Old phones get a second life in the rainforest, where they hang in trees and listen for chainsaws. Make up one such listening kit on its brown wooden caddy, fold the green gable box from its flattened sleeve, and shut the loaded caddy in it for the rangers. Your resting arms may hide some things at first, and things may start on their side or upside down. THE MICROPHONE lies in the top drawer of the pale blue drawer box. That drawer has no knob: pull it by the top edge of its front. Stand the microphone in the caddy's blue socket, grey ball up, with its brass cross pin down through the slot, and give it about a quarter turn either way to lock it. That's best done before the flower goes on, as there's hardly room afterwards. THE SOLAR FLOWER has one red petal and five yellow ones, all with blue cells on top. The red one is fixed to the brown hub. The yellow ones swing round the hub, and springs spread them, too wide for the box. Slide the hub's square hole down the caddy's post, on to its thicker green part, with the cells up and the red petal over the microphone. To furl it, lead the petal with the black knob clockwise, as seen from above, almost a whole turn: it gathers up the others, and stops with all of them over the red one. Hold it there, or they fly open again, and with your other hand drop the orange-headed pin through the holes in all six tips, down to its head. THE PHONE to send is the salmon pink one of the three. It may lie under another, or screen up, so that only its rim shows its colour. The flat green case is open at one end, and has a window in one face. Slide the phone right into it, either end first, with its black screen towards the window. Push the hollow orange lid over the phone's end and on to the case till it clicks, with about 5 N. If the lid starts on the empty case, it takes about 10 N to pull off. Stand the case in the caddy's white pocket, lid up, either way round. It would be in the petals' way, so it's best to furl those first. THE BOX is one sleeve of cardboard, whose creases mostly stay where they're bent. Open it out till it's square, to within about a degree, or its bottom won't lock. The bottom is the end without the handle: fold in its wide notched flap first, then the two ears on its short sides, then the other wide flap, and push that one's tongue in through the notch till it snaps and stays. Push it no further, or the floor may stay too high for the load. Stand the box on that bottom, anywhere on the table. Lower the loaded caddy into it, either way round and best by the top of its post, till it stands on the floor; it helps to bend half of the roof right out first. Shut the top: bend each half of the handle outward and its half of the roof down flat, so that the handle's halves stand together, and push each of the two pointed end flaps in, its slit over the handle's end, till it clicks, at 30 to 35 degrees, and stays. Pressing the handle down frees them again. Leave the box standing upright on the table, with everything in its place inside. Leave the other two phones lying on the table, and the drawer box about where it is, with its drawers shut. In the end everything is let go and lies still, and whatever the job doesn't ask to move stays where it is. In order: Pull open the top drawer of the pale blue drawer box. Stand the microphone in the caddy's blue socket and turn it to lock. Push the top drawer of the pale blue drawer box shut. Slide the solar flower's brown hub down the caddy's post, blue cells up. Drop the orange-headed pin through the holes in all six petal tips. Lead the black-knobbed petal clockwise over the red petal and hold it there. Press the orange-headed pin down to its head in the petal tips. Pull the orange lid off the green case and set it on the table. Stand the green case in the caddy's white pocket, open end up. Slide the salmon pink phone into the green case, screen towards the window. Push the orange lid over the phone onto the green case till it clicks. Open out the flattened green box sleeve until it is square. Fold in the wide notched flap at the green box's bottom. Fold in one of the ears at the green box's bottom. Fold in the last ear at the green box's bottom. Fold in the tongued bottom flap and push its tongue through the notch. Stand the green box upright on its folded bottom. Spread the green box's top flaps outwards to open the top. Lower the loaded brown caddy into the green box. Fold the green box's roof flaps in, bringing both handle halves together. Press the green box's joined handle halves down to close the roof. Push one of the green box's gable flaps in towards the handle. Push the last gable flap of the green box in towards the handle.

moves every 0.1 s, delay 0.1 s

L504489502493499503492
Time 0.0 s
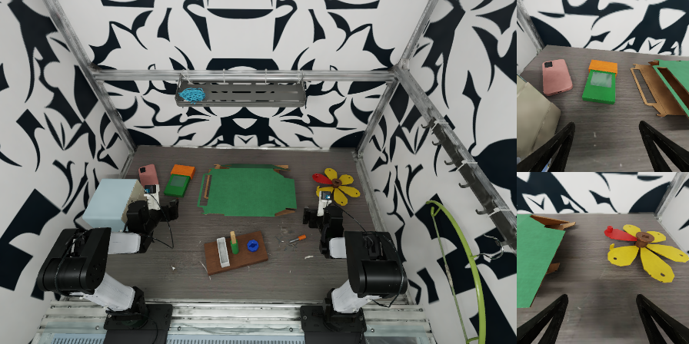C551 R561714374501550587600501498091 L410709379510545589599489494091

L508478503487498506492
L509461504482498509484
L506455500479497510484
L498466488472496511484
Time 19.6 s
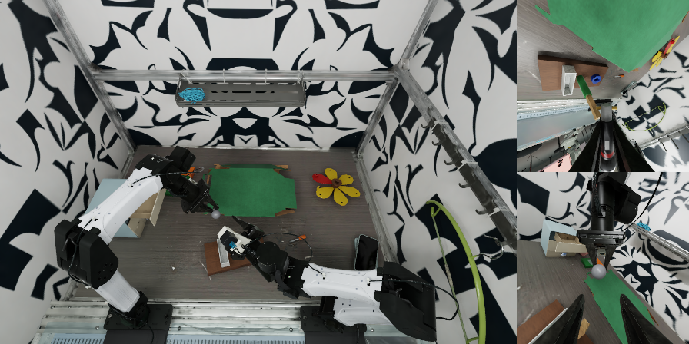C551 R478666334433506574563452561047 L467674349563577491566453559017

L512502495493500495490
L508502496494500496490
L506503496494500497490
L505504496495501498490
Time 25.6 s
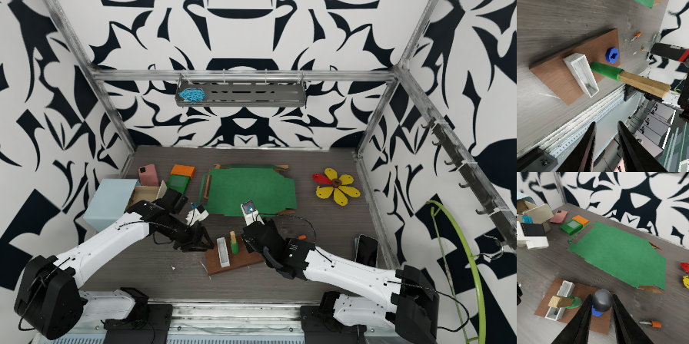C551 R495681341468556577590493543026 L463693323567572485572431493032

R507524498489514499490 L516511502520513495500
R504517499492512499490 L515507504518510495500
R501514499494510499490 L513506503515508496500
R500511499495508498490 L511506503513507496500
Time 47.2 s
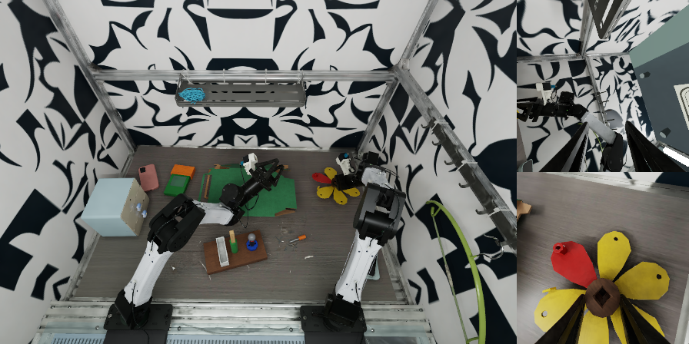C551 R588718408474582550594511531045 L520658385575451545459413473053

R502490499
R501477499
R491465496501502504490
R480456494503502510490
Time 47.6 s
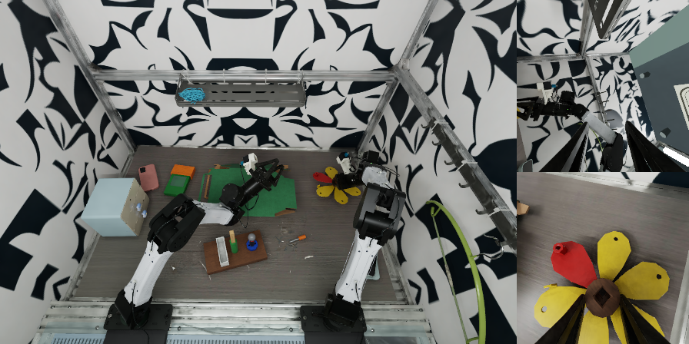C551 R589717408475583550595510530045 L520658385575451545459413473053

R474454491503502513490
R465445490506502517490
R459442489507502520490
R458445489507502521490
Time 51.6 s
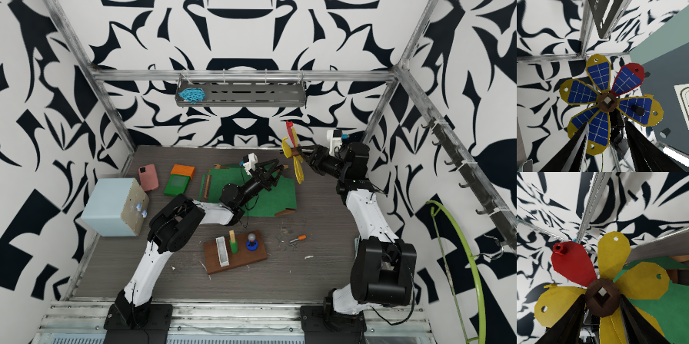C551 R535649390427516567543586526045 L520658385575451545459413473053

R500504501
R501505501
R501504501
R501504501
R501504501
R501504501
R501503501
R501503501
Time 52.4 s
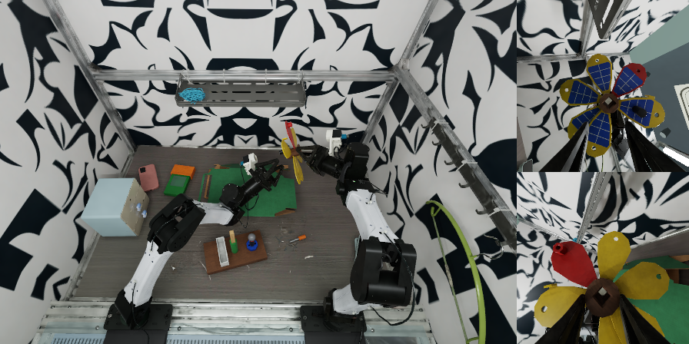C551 R534649390427516566543586527045 L520658385575451545459413473053

R501503501
R501502502
R501502502
R501501502
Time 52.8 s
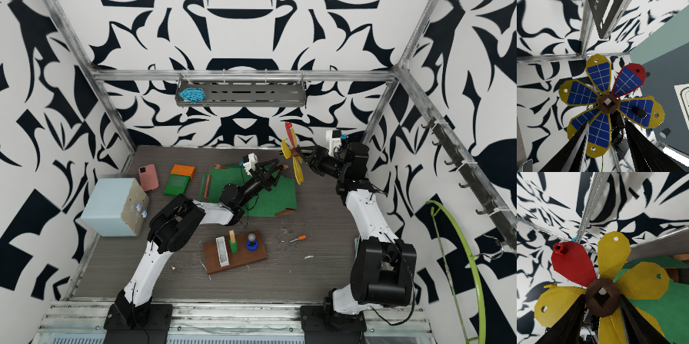C551 R534649390427517566543586526045 L520658385575451545459413473053

R501501502
R501501502
R501501502
hold
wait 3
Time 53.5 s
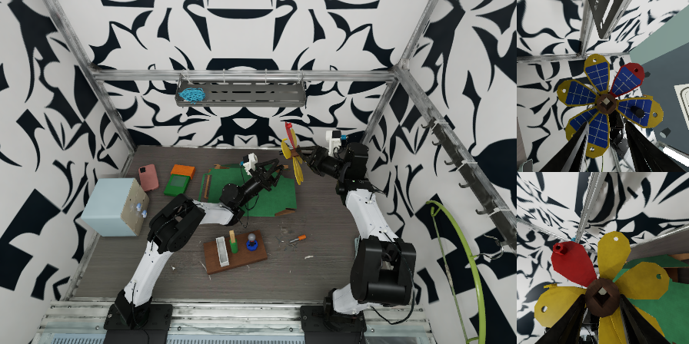C551 R534650390427517566543587526045 L520658386575451545459413473053

hold
L507494507500499498500
L513488514500499497500
L519483518500499497500
L521481517
L518485512
L514492508
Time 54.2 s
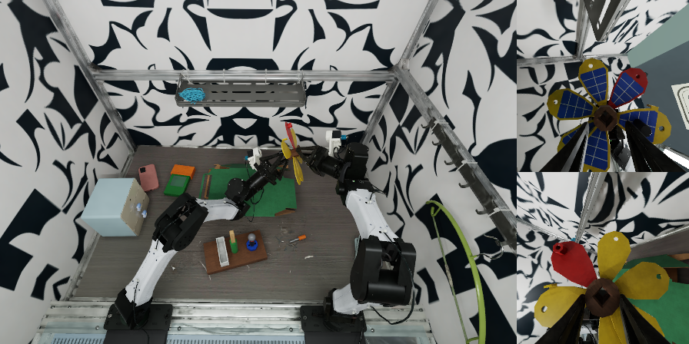C551 R534650390427517566543587525045 L524653390573448544457415471053

L509498505
L506500504
L505498503499500500460
L504496502500500499460
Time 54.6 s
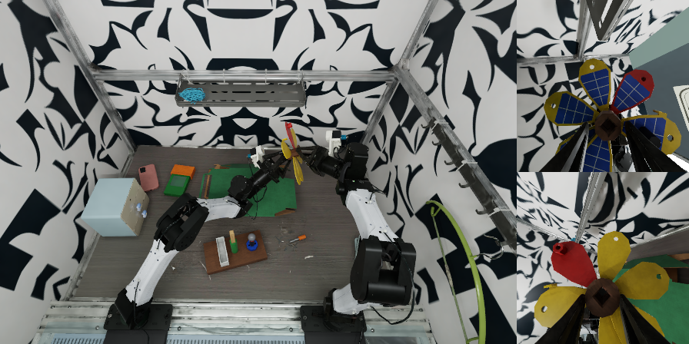C551 R534650390427517566543587525045 L526653391573449545457414472045

L504495501500500499464
R499498499 L504496501500500499467
R499498499 L503496501500500500467
R498498499 L502497500499500500467
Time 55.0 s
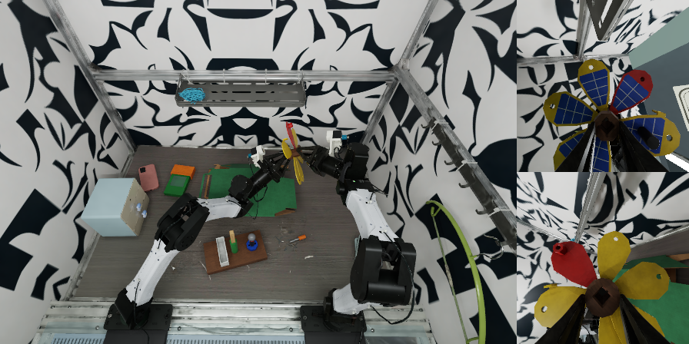C551 R535650391428517567544586525045 L527653392573449545457414472034

R498498498 L502497500
R497499498 L501497500
R497499498 L501498500
R497499498 L501498500
R497499498 L501498500
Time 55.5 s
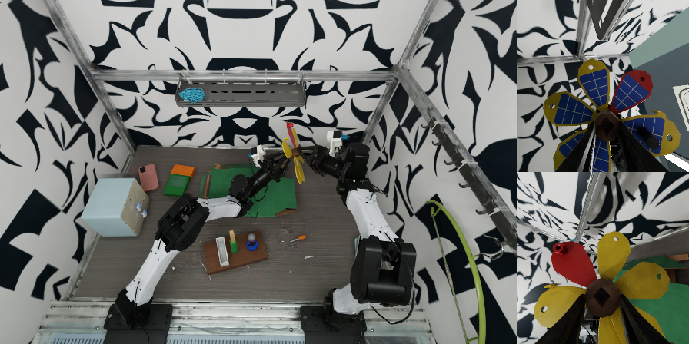C551 R535650391428517567544586525045 L527653392573449545457414472034

R497499498 L501498500
R497499498500499501519 L501498500
R497499498500499501519 L500498500
R497499498501498501517
L497494498
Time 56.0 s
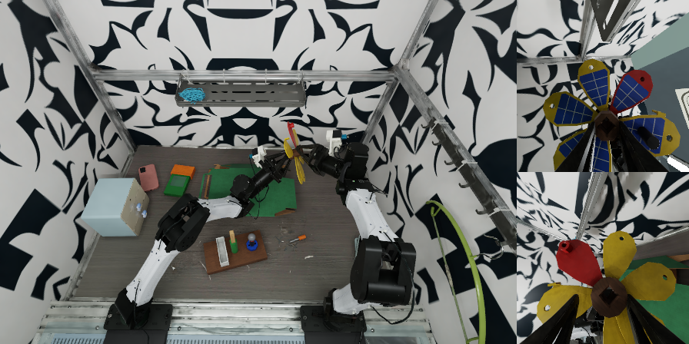C551 R535650391428517567543586525062 L528654392573451547458413474034

L496494498503501499490
L497494498503501499490
L497495498
L497495498
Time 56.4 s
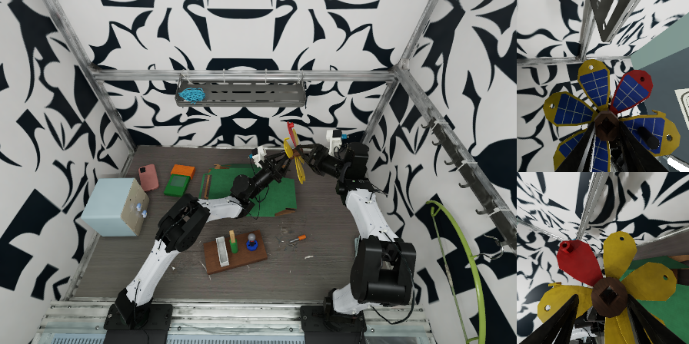C551 R535649391427516567543586526062 L528654392573450547458413474034

R512500489 L498496498
R523498480 L499497497
R522498481 L498495494502501508490
R517497488499502499500 L496493492502500515490
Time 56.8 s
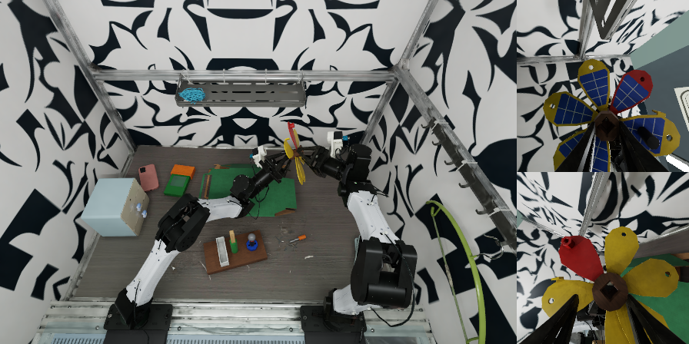C551 R536648387425514564541587528062 L528654391574451546458413474034

R508509482497500498500 L494491489502499520490
R506522473494498499500 L491485488504498521490
R506524471494498499500 L491487491505498517490
R502525470495497499500 L492497492504498517490
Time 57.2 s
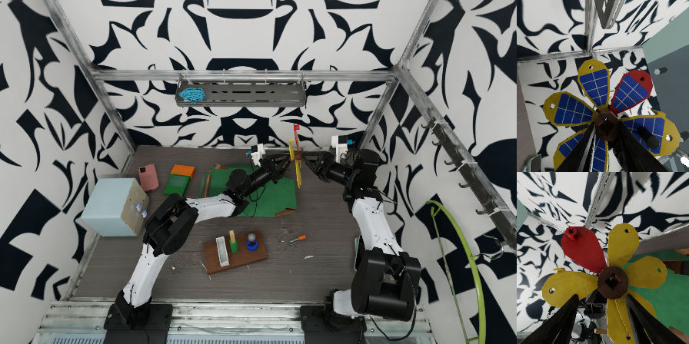C551 R537649380422514561539587530062 L528650387582464544473407474034

R496527472496495499500 L493507492502498519490
R493531471495495499500 L492512492501498520490
R491531470495494500500 L491508490501498520490
R490531469495494500500 L489502489503498519490
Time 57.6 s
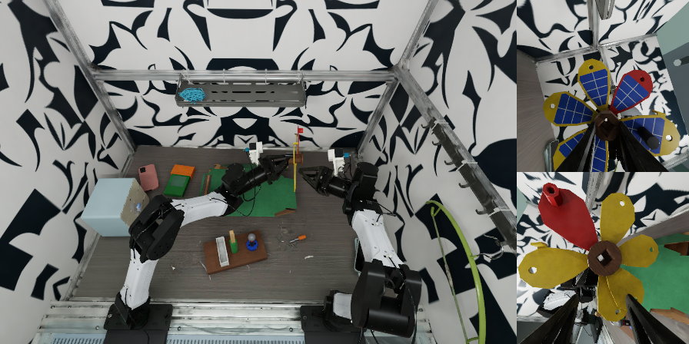C551 R534656370417514554536588531062 L526651384588478543490405472034

R489529470496494500500 L488502488503498518490
R487528469497493500500 L487504487503498519490
R487528469497493500500 L488508486503498520490
R487527470498493499500 L488510486503499520490
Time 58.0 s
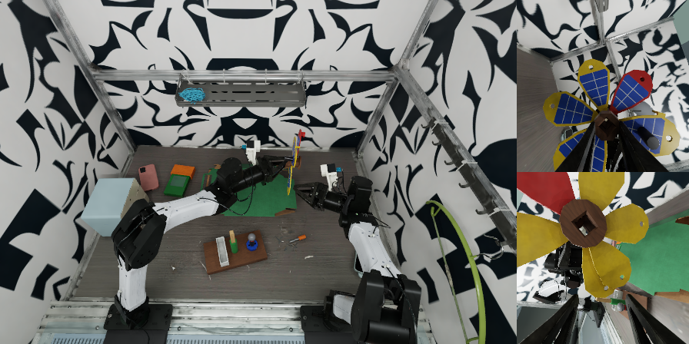C551 R530664359412514545531590531062 L523649380590492542506405470034

R487527470498493499500 L488510484503499520490
R487528469498493500500 L487511483503499520490
R488529469497493500500 L487511482503499520490
R488529469497493500500 L487511480503499520490
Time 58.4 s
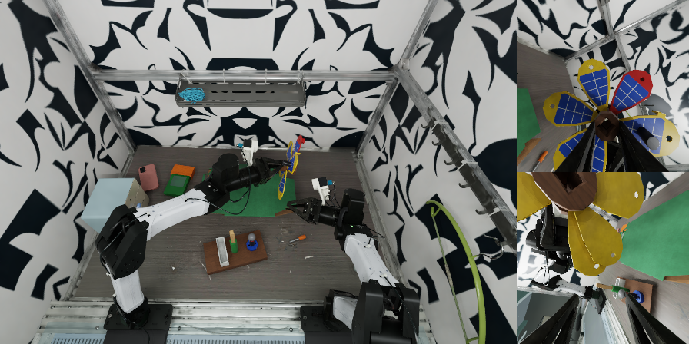C551 R524671349408514536526591532062 L520649375590508542523408467034

R488528469498493500500 L486511480503499521490
R489528469498493500500 L485511482503499520490
R489528468498493500500 L483510483504499520490
R490527468498493500500 L483508483504499520490
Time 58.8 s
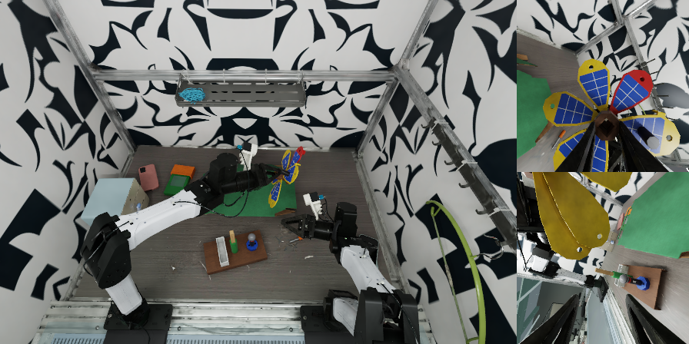C551 R519679338404512526520592532062 L516652368589524540539415465034

R490526468498493500500 L483504483505499519490
R494519480498496499500 L481501480506499521490
R498511491 L477499477507500523490
R501506500 L473500475507500526490
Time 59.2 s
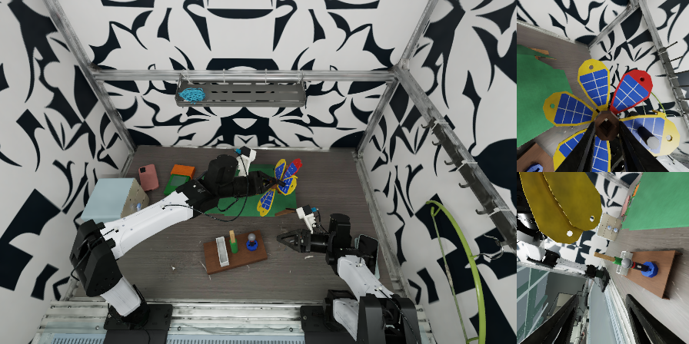C551 R516685329402511517516593533062 L511655362583540540554424463034

R501506501499502498500 L471502474507500527490
R501506501498502498500 L468507475506500529490
R502506501498502498500 L466512475506500530490
R502506501497502498500 L464515476505501530490
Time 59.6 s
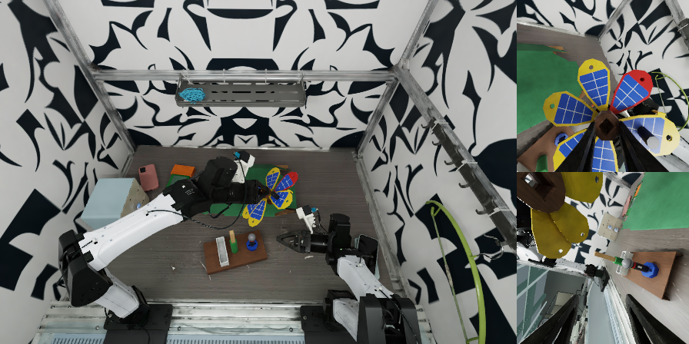C551 R516685328402511517516593534062 L504654352573557539569441458034

R501506501497502498500 L463516476505501530490
R501504502498502498500 L462516476505501530490
R501503503 L462515477506501530490
R501501503 L463516479506501529490
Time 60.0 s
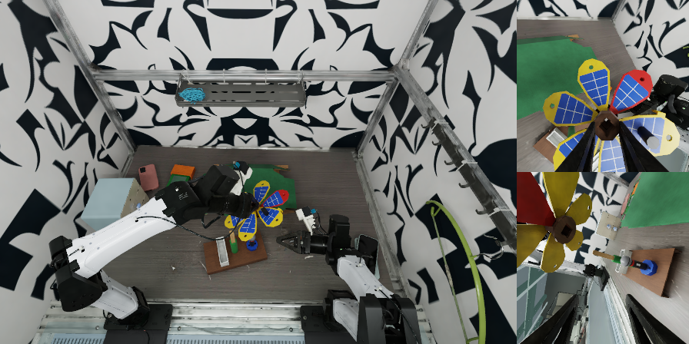C551 R516686328402512517517593532062 L496658343557573538580462453034

R501500503 L465515483506500526490
R501499503 L468513488505500523490
R501498503 L472510492505499519490
R500498502 L477508495505499516490
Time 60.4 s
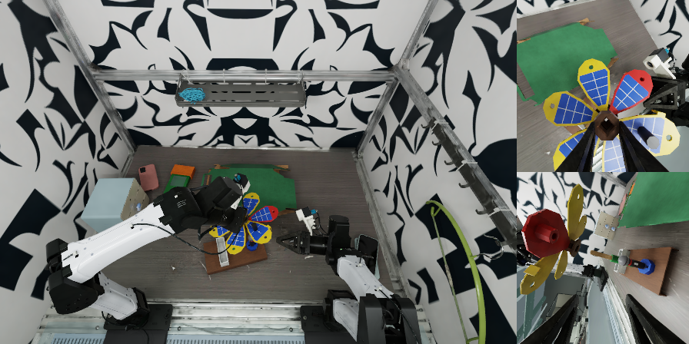C551 R516687328402513517518593531062 L488663336540583538584483449034

R500498501 L481506496505499513490
L483505498505499511490
L484505499504499510490
L485505499504499510490
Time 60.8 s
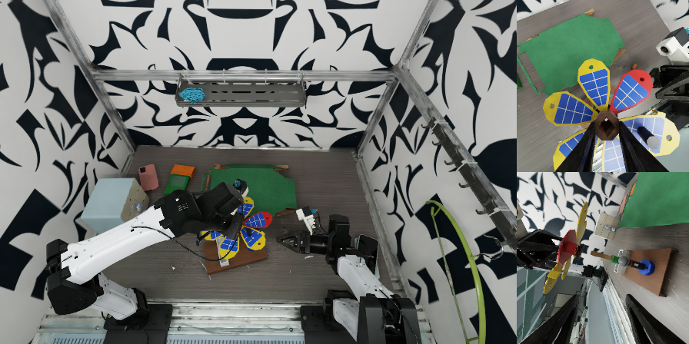C551 R516687328402513518518593532062 L484665334532586539585492448034

L485507498504500510490
L486508497503500510490
L487507499503499508490
L488506501503499507490
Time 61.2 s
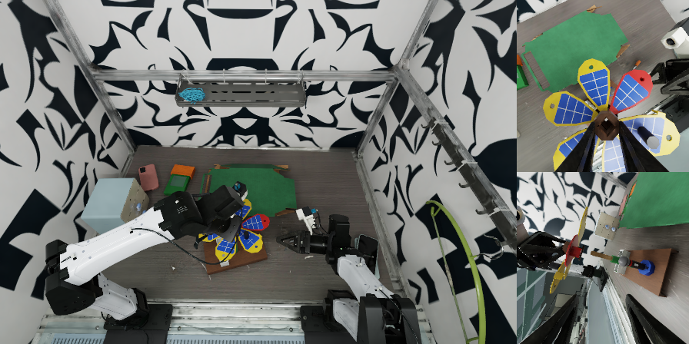C551 R516687328402513518518593532062 L483665332529587540585496447034

L490506502503498506490
L491505502503499506490
L491505502503499505490
L491505503502498505490
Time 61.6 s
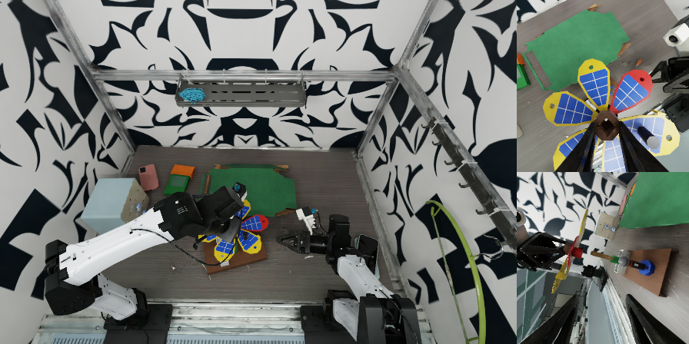C551 R516687328402513518518593532062 L482666332527587541585498447034

L493504502502499504490
L496502502502499503490
L498502501
hold
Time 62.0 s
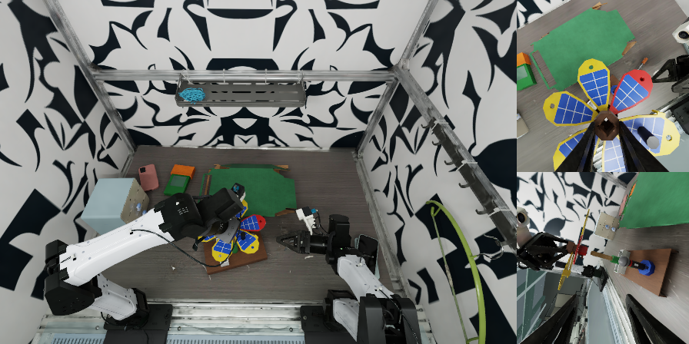C551 R516687328402513518518593532062 L480667333524587543585502448034

hold
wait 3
L501503501
L502506502500500499490
L503508503
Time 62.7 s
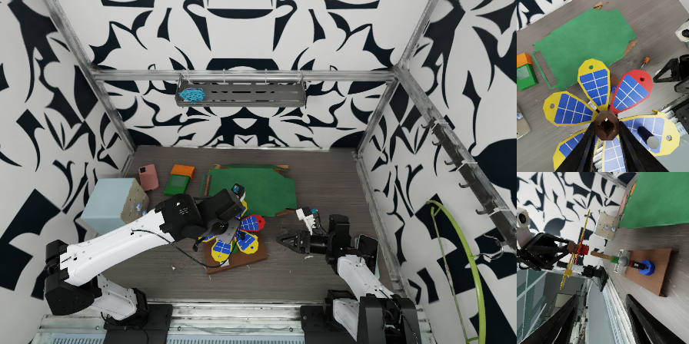C551 R516687328402513518518593532062 L480667333523587543585503448034

L504506504501500497490
L505501505502500496490
L506497504502500496490
L506495504502500496490
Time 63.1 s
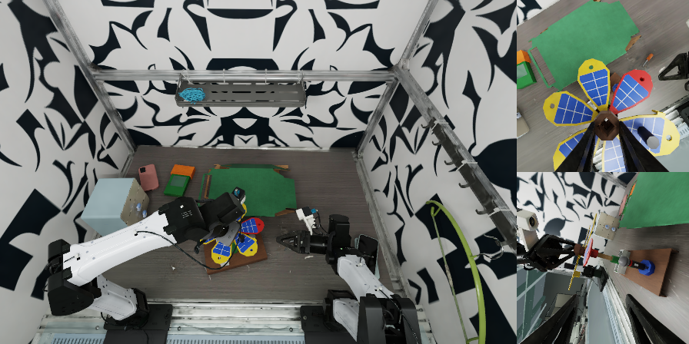C551 R516687328402513518518593532062 L479671333522588542585504448034

L505495503501500496490
L504495503501500497490
L503496503501500497490
L503496502
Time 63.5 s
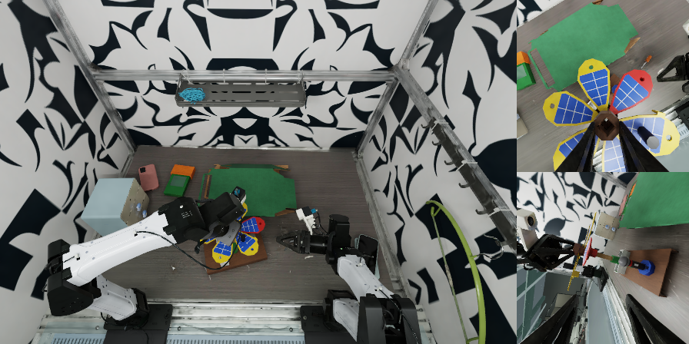C551 R516687328402513518518593532062 L480670333523587543585503448034

L503497502
L502498501
hold
hold
